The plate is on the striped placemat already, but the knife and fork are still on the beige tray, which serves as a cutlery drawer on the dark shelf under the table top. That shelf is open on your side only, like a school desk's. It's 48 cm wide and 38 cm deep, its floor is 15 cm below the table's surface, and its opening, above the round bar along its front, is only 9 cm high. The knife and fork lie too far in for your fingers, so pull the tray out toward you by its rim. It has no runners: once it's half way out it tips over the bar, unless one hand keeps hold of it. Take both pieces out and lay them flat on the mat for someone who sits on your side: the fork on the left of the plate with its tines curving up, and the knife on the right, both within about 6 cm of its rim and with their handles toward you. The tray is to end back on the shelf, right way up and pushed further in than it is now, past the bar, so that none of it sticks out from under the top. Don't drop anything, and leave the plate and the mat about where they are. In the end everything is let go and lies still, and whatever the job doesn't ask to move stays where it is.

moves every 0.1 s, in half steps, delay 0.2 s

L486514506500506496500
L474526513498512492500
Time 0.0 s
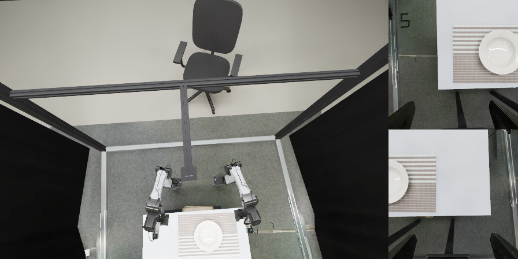C572 R440862213504589455400503497093 L576862217502588453400500496092

L459538521496520484492
L451538530491522480492
L459530529491520480500
L463534527491520478493
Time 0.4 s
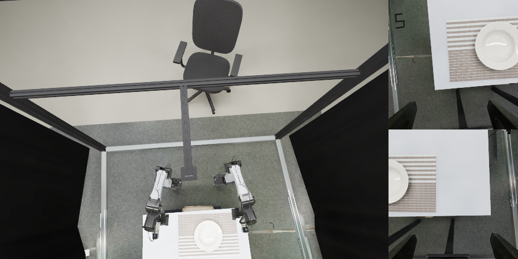C572 R440862213504589455400503497093 L569870219499589454400503506085

L461540525491522476493
L459544529493522474500
L461544527491520474493
L463544525489520474493
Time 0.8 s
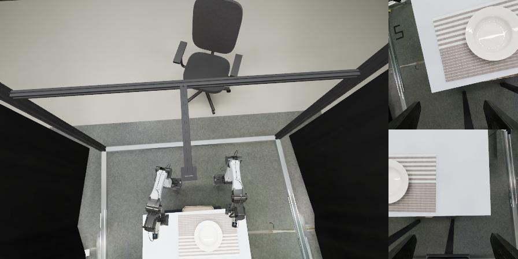C572 R440862213504589455400503497093 L559878224500588452403512522079

L467542523489516476500
L467542523489516476494
L465542521489516476494
L467540521489514478500
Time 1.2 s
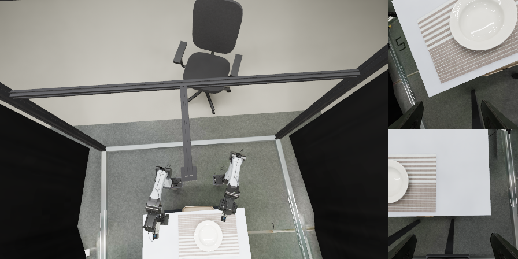C572 R440862213504589455400503497093 L550888229502586449411524538069

L467540519487514478494
L465540517485514478493
L466538515485514480500
L466538515485512480494
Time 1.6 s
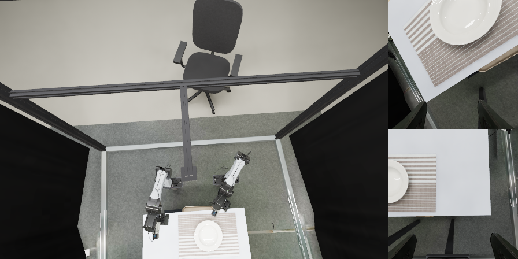C572 R440862213504589455400503497093 L541897234503585448422535551061

L462542515485514480494
L462542513487514480500
L462544513487514482493
L458544513485514482493
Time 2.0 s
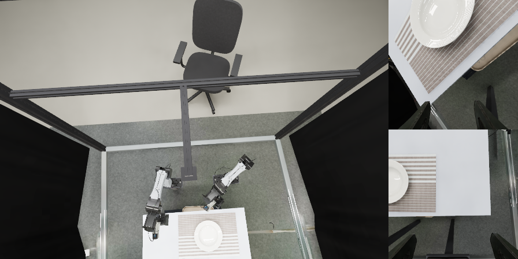C572 R440862213504589455400503497093 L533906239505583445434544561055

L460544513485516482500
L460548511485516482494
L462552509485516482494
L462556509487518482500
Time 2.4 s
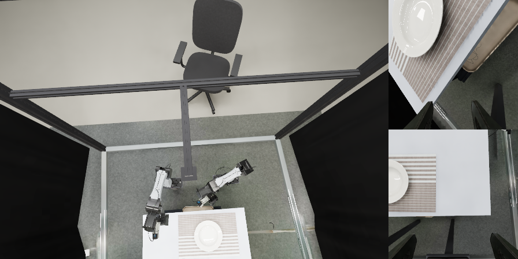C572 R440862213504589455400503497093 L525914242505581442446551567047

L468560507487518482500
L468562503487518482500
L474560503489518480500
L480562499489520478494
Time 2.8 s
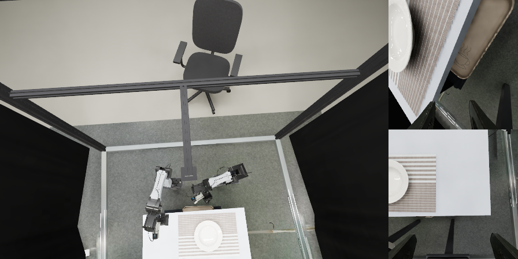C572 R440862213504589455400503497093 L517927245504579438461558571043

L480566497489522480494
L488560496489522480500
L490562496491522478500
L488560492489522480500
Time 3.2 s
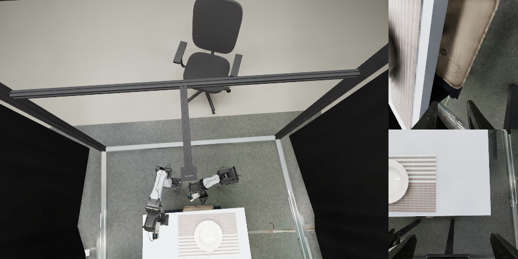C572 R440862213504589455400503497093 L512940246503577436473562574038

L490558492491520480500
L500536496491514482500
L498528496492512486495
L492524494492512490495
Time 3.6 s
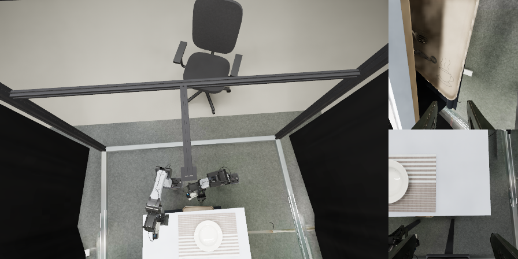C572 R440862213504589455400503497093 L510950246503576435486565575038

L494524492492512490500
L496520494492510490500
L496516494492508492500
L496512494492506492500
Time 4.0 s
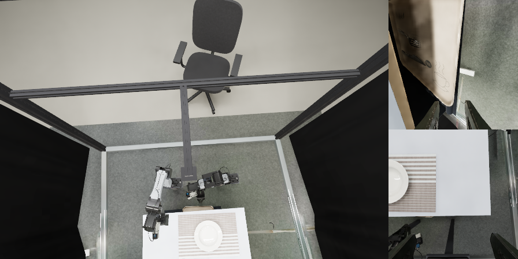C572 R440862213504589455400503497093 L508955246502575434492566575033

L494510492492506494500
L490508492492506496500
L486508492492506498500
L488504492494504498500
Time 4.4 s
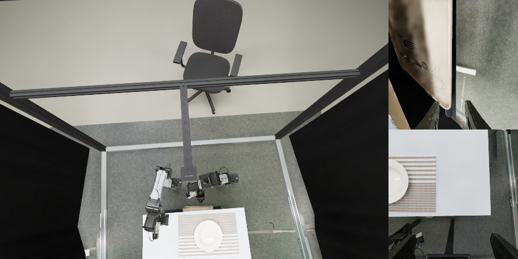C572 R440862213504589455400503497093 L509959246503575434497566575033

L488498492494504500500
L486492492492502502500
L486492492492502502500
L488492492494500502500
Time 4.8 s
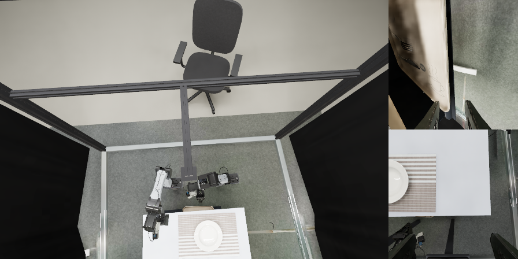C572 R440862213504589455400503497093 L509960246503575434499566575033

L490494492494500500500
L490492492494500502500
L488492492494500502500
L488492492494500502500
L488492492494500502500
L488492492494500502500
L490492492494500502500
L490494492494500502500
L492494494
L492496494
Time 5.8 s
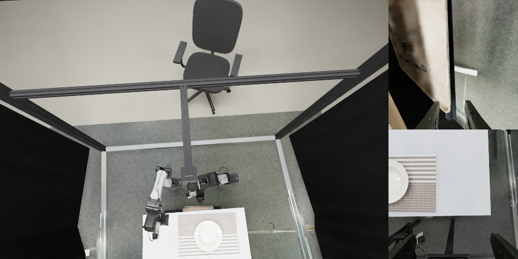C572 R440862213504589455400503497093 L508960246502574433499567574033

L492496494
L490496496
L492496496
L492496496
L492496496
L492496496
L492496496
L492496496
L492496496
L494498496
L496498498
hold
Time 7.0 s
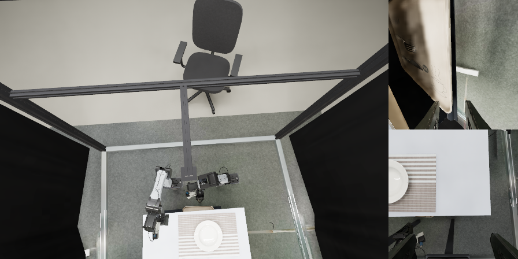C572 R440862213504589455400503497093 L508959245502573432498568573033

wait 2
L498510488
L499520476
L505534464
L511538460502500494500
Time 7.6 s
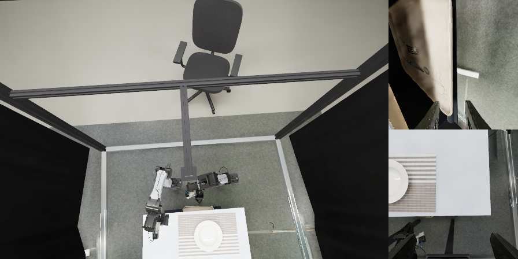C572 R440862213504589455400503497093 L506960244499572431497569572033

L511536466504502492500
L507532472504504494500
L505528478506504496500
L505526484506504496500
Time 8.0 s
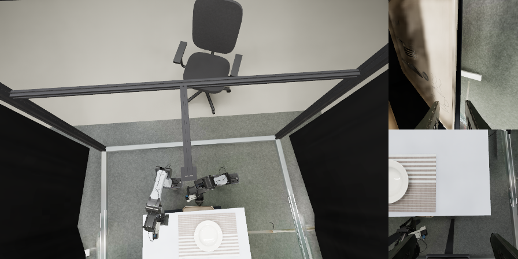C572 R440862213504589455400503497093 L506965237501571430497570571033

L506520490508502496500
L504520492506502498500
L502518492506502500500
L504522492506502500500
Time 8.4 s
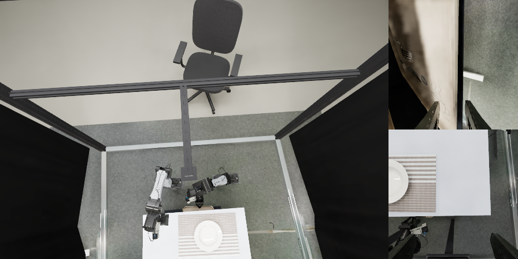C572 R440862213504589455400503497093 L507968235501571430499570571033

L504520490508500500500
L504516494508500500500
L502512498506500500500
L502510502
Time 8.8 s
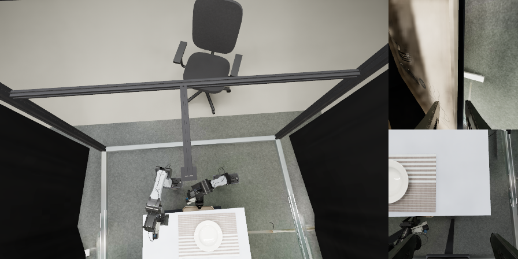C572 R440862213504589455400503497093 L507970233502571430499570571033

L502510502
L502508502
L502506502
L502506502
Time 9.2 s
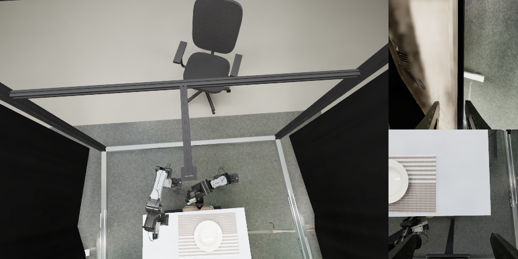C572 R440862213504589455400503497093 L507970233502571430500570571033

L502506502
L502506502
L502506502
L502506502
L502506500
L502504500
L502504502
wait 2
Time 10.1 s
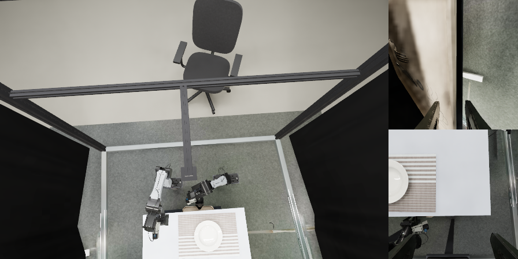C572 R440862213504589455400503497093 L507971233501572431499569572033

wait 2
L502502500502500500494
L502502500502500500494
L502500500500500500489
L502500500500500500489
L502500500500500500489
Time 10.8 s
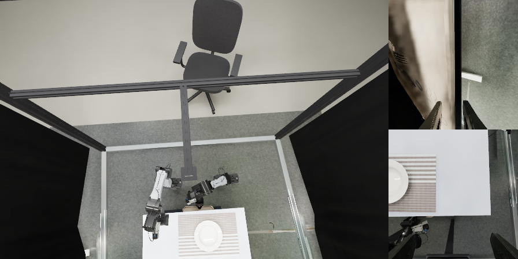C572 R440862213504589455400503497093 L507971233501573432499568573023

L502500502500500498491
L504500502500500498492
L504500502500500498494
L504502504502500498495
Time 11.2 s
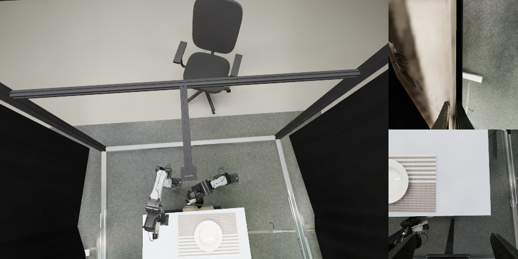C572 R440862213504589455400503497093 L507971233501572431499569572009

L502502504502500500495
L502502502502500500495
L504502504502500498504
L504502504
L504502502
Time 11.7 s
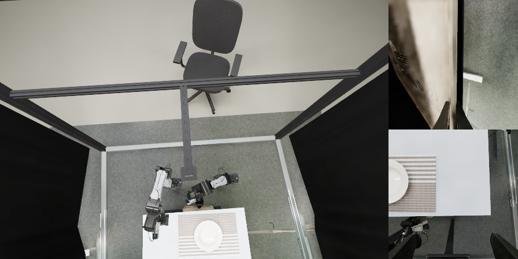C572 R440862213504589455400503497093 L507971233501572431499569572008

L502502502
L502502504
L504502504
L502502502
L502502502
L502502504
L502502502
L502502502
L504502502
L502502502
L502502504
L502502502
L502502502
L502502502
L502502502
L502502502
L502502502
L502502502
L502502502
R516514509500486504500 L500498514
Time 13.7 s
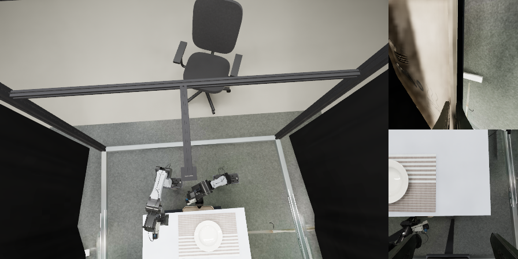C572 R440862213504589455400503497093 L507971232501573431498569572009

R533528519500472506500 L501494524
R545536527498460510493 L499492544
R551534528496452512493 L500490562
R553532528494448512493 L496488580
R551532524496448512500 L495486588500500506500
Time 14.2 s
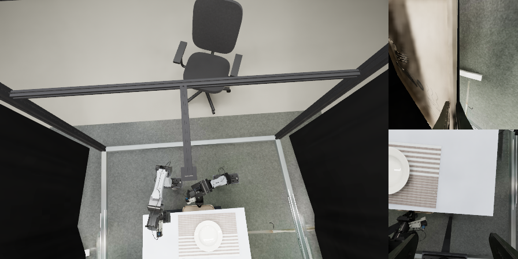C572 R445869216507590458402499482086 L507970237504572431499569572009

R537522517496460508500 L494486566500500508500
R534520515496460508500 L492486564498498512500
R539522517496456508500 L490484572500498510500
R534518515496462506500 L486486562500498510500
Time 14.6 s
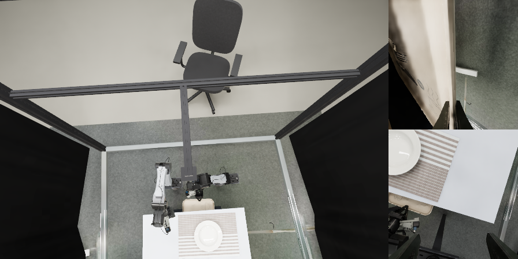C572 R451874220511591460408494462083 L508970249505572431501569572009

R537518517496460506495 L480486565500496514500
R539520517496456508495 L478486573500496514500
R534516515496462506500 L478488563500498516500
R534518515496460506500 L476490567500496516500
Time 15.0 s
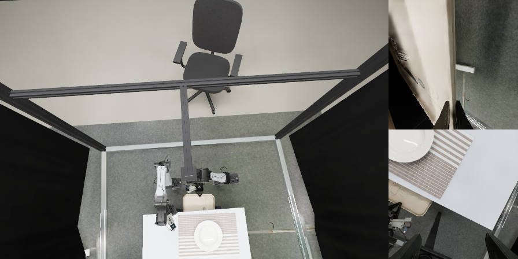C572 R455878223514592463418490444078 L508969260506572431503569572009

R537520517496454506500 L478490573500496514500
R530516515496462504500 L480494561500498514500
R532516515496460506494 L484498563500496514500
R539520517496454506494 L488498568498496510500
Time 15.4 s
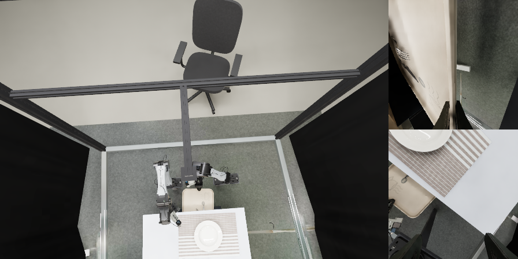C572 R459882225517593466430487430078 L506967271504573431502569573008

R543526521496448508495 L489500584500496510500
R541526521496444510500 L489504588502496512500
R541526523496444510500 L489506590502496510500
R541524521496442510500 L489508592504494510500
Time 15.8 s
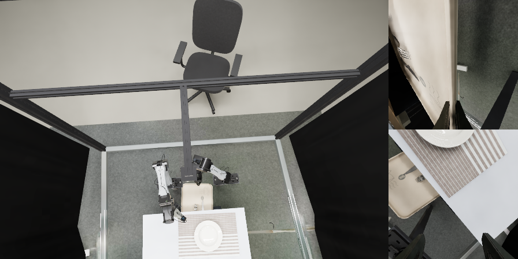C572 R464887228520594471449484416071 L505966282504571430502570571008

R539526521496442510495 L489510594504494510500
R539526521496444510495 L491510594506494510500
R537528521498444510500 L493512596506494510500
R537528521498444512500 L493510596506494510500
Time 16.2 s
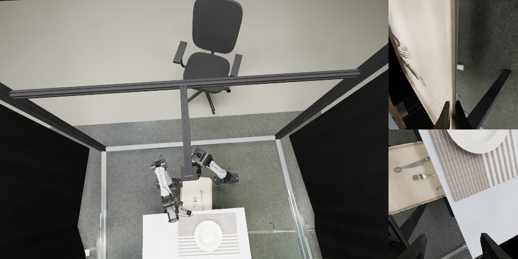C572 R470891231522595476476481405066 L504966296504570429502571570008

R535530519498444512495 L494510568506494510500
R535532519498444512495 L497508540506494510500
R533534519498444514500 L497506518506494508500
R533534519498444514500 L497506516504494508500
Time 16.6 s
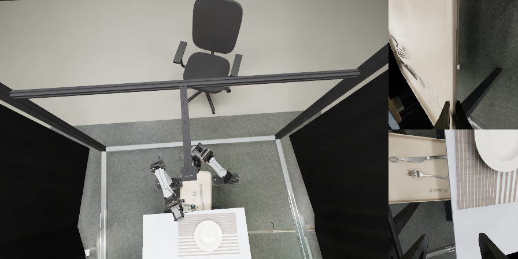C572 R476895234523596482504481402062 L504967306503571429501571571008

R533534519498444514500 L497506516504494508500
R533534519498444514500 L494504514504494508500
R533534519498444514493 L496504514504494508500
R533534521498444514493 L496504514504496508500
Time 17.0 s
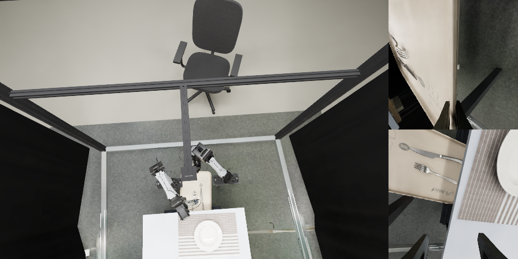C572 R481900237521597488529482406062 L504967306504570429501571571008

R533536521498446514494 L496504514504496508500
R533536521498444514500 L496504514504496508500
R533538523498446514500 L496504514504494508500
R535538523498446514500 L496504514504494508500
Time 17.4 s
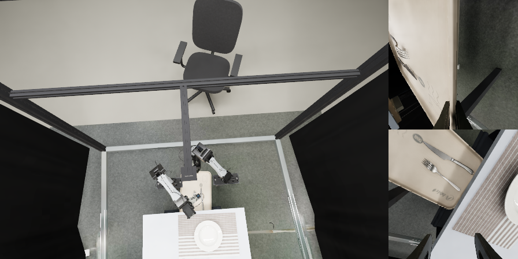C572 R487905240517598493555484418053 L504967306504570429501571571008

R535540525498446514495 L496504514504496508500
R535542523500446514495 L496504512504496508500
R537542525500446514494 L496504512504496508500
R539544527498444514500 L496504512504496508500
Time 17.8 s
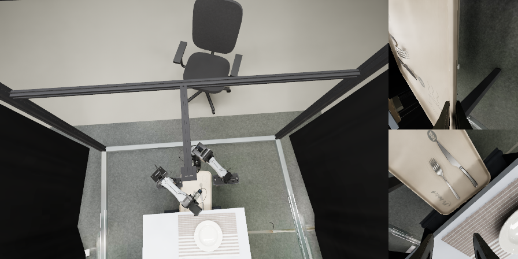C572 R494911244511599498579489439048 L504967306504571429501571571008

R539542527498446514495 L496504512504496508500
R535538523498452512500 L496504512504496508500
R531530517498462510500 L496502510504496506500
R528522513498468506495 L496502506502496506500
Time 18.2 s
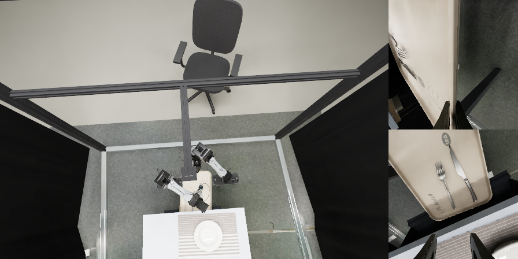C572 R500918248504600501593496463041 L504967306503571429500571571008

R526516509496474504495 L496500504502496504500
R526512505496478502500 L496500504502496504500
R524508503498482502500 L496500504
R524508501498484500500 L496500504502496504500
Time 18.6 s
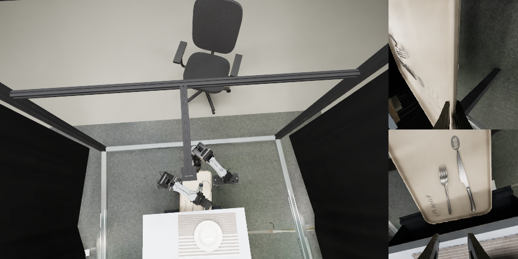C572 R503922251500600501597500476037 L504967307503571429500571571008

R526504501496484500500 L496502504502496504500
R528502501496484498500 L496500504
R526502501496486498500 L496500504
R524498497498490498500 L496500504
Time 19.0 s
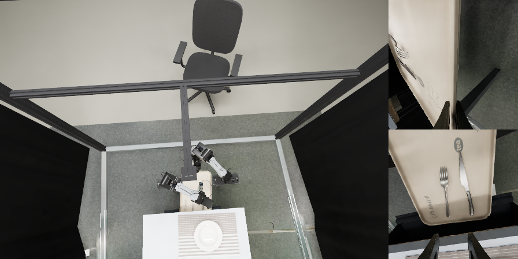C572 R504925252498600501598502482037 L504967307503571429500571571008

R520496495498492498500 L496502504
R518494495498494498500 L496502504
R516492496498494496500 L496500504
R516492496498496496500 L496500502
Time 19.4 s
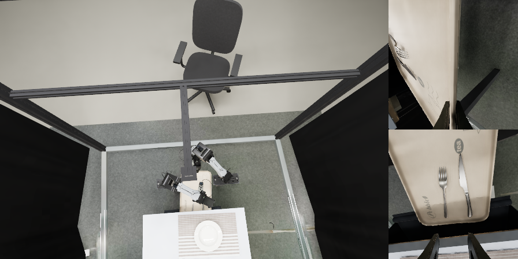C572 R505925252497600501599503485037 L504967307503571429499571571008

R516494496 L496502504
R516494496 L496502504
R516494496 L496500502
R516494496 L496500502
R516492496 L496502502
R514494498 L496502504
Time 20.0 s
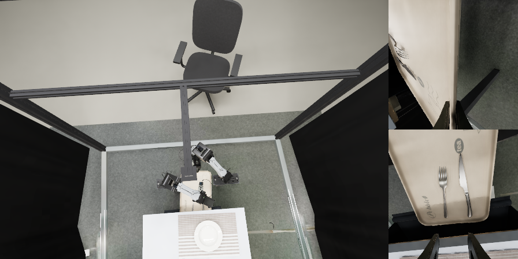C572 R505925252498600501599502485037 L504967307503571430499571571008

R508496500 L498500502
R506498500 L496500502
R506498500 L496500502
R506498500 L498500502
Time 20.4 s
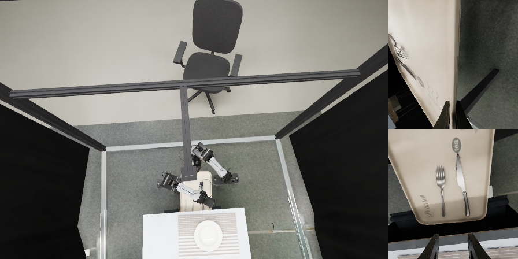C572 R506924252499600501599501486037 L504967307503571430499570571008

R506498500 L496500502
R506498500 L498500502
R506498500 L496500502
L496500502
L496500502
L496502502
L496502504
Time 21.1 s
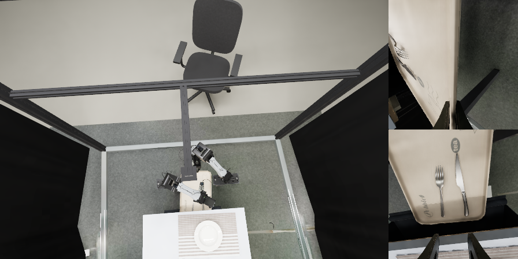C572 R507924252499600501599501486037 L504967307503571430499570571008

L498500502
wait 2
R504518496498498500500
R508534492496496500500
R506560488494492504500
R498580488494490508500
R486584494494492512500
R482586495494492512500
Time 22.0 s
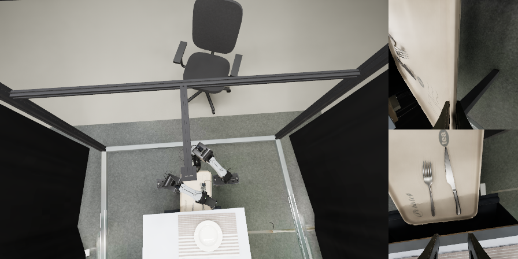C572 R513931248504600496599496490037 L504967307503571430498570571008

R486584492494490510500
R484582493494490512500
R476562499496492514500
R476552501498494512500
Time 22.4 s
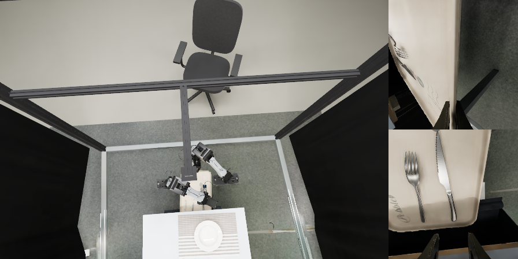C572 R516944245503600492600496494037 L504967307503571430498570571008

R482546501498496508500
R480548501498496508500
R476544505498496510500
R474538505500496510500
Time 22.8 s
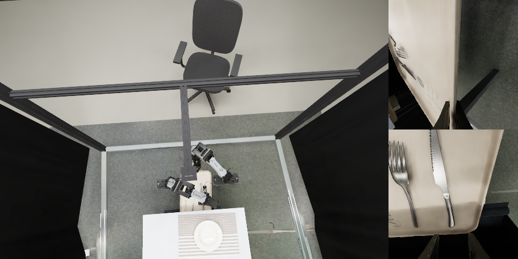C572 R517950244503599489600497497037 L504967307503571430498570571008

R476532505500498510500
R476530505500498508500
R478528505500498508500
R478528505500498508500
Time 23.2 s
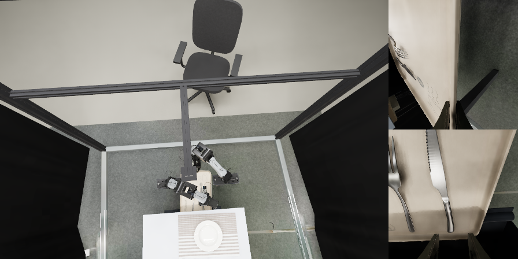C572 R517954243502599488600498499037 L504967307503571430498570571008

R476526507500498508500
R476520507500498506500
R476514509500500506500
R472512511502500508500
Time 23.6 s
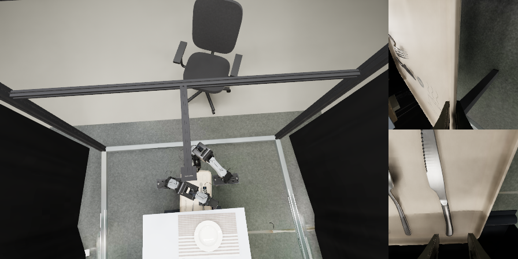C572 R518957242502599487600498500037 L504967307503571430498570571008

R472512511502500508500
R472512511502500508500
R472512509502500508500
R472512509502500508500
R472512511502500508500
R472512511502500508500
R472512511502500508500
R472512511504502508500
R472512511504502508500
R472512511504500508500
R474512509502500508500
R474512509502500508500
R474512509502502508500
R474512511504502508500
R474512511504502508500
R474512509502502506500
R476510509502502506500
R474510511504502508500
R474510511504502506500
R476510509502502506500
R474510511502502506500
R474510511504502506500
R472528505504502508500
R470544499504500508500
R468542499504500508500
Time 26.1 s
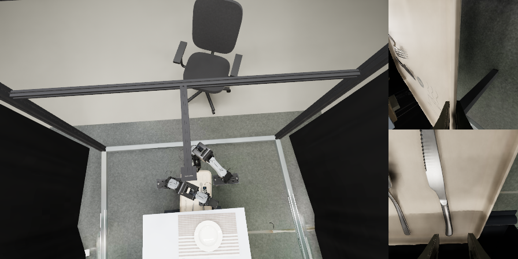C572 R518957242502599486600498501037 L504967307503571430498570571008

R466540501504500510500
R466536501504502508500
R466540501504502508500
R466534501504504508500
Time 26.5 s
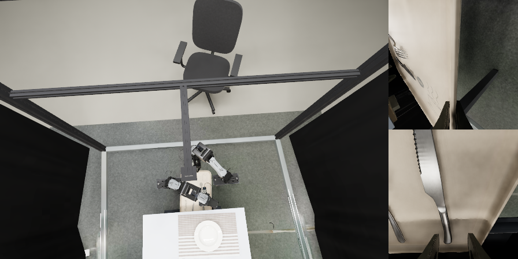C572 R518963242501599486600499502037 L504968307503571430498570571008

R464528503504504510500
R466526505504504508500
R468524505504504508500
R468526505504504508500
